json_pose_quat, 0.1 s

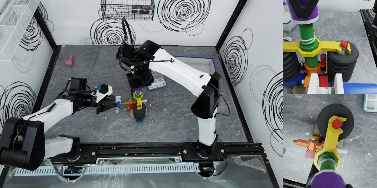R 248 3 220, 17 6 -98, 31 -95 -1, 38. L 202 108 160, 10 -95 -31, -99 -11 1, 25. Camera -196 20 860, 53 -4 -85, -3 -100 3
{"right": {"position": [0.248, 0.003, 0.220], "rotation": [0.017, -0.984, -0.155, -0.090], "gripper": 0.038}, "left": {"position": [0.202, 0.108, 0.160], "rotation": [0.397, 0.605, -0.536, 0.434], "gripper": 0.025}}

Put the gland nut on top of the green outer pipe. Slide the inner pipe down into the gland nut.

{"right": {"position": [0.249, 0.005, 0.222], "rotation": [0.016, -0.982, -0.163, -0.092], "gripper": 0.026}, "left": {"position": [0.197, 0.104, 0.162], "rotation": [0.411, 0.588, -0.538, 0.443], "gripper": 0.014}}
